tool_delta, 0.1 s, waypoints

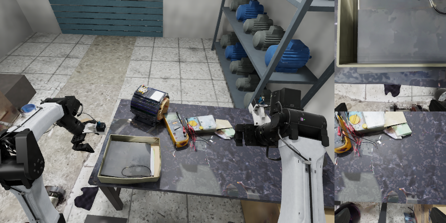R 294 496 334, 3 89 46, 100 -1 -5, 95. L -316 694 438, 42 91 -2, -2 -2 -100, 95. Camera 801, 2 74 67, 100 -2 0

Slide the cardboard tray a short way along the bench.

R489460517 L492499541501500499500
